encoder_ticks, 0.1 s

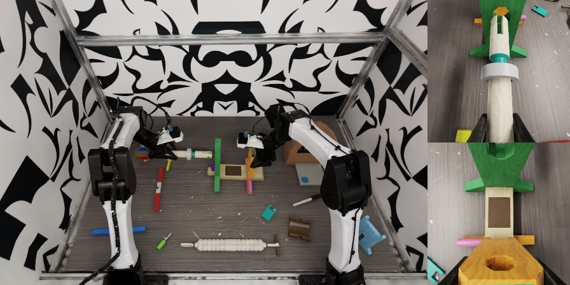R joints 18 122 108 -64 -28 -67, 412 -86 129, 3 50 -87, 100 -3 1, 68. L joints 4 130 116 -81 44 98, 425 210 135, -4 -71 -71, -100 3 3, 26. Camera -126 59 882, 63 0 -78, 0 -100 0
2252,3435,3273,1324,1731,1288,68,2099,3525,3364,1125,2551,3162,26

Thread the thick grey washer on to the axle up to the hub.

2252,3435,3273,1324,1731,1288,66,2089,3528,3372,1116,2546,3151,12
